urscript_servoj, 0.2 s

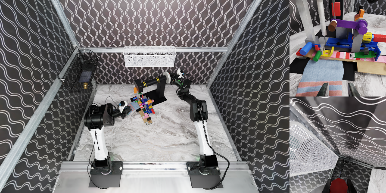R joints 5 159 126 58 -42 99, 671 -130 224, 61 73 32, 32 15 -94, 19. L joints 4 124 44 56 58 21, 427 192 53, 54 -81 -22, -83 -55 -1, 28. Camera -125 62 900, 63 0 -78, 0 -100 0
servoj([0.0910, 2.7768, 2.2052, 1.0168, -0.7389, 1.7252]) # right
rq_move(202) # right
servoj([0.0709, 2.1560, 0.7684, 0.9774, 1.0206, 0.3606]) # left
rq_move(179) # left

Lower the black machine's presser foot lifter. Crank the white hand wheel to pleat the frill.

servoj([0.0969, 2.8131, 2.1898, 1.0102, -0.7271, 1.7262]) # right
rq_move(239) # right
rq_move(180) # left
